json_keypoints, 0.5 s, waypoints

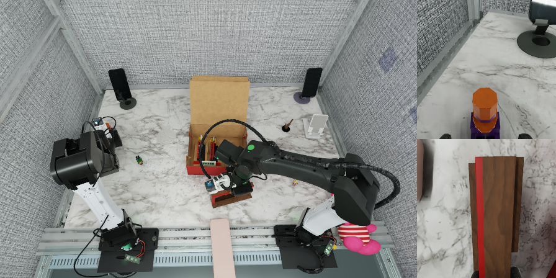R 146 -63 81, -5 16 -99, 97 24 -1, 18. L 432 456 52, 89 29 -35, 31 -95 0, 48. Camera -144 30 856, 55 -1 -84, -2 -100 0
{"right": {"points": [151.2, -81.6, 199.6, 127.1, -67.2, 81.4, 164.4, -58.1, 81.1]}, "left": {"points": [325.1, 421.1, 94.5, 442.3, 423.6, 51.9, 421.2, 488.2, 52.0]}}

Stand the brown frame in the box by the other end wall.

{"right": {"points": [160.1, -85.1, 265.2, 149.6, -65.4, 146.9, 169.6, -65.4, 146.8]}, "left": {"points": [325.1, 421.1, 94.5, 442.3, 423.3, 51.9, 421.1, 488.5, 51.9]}}
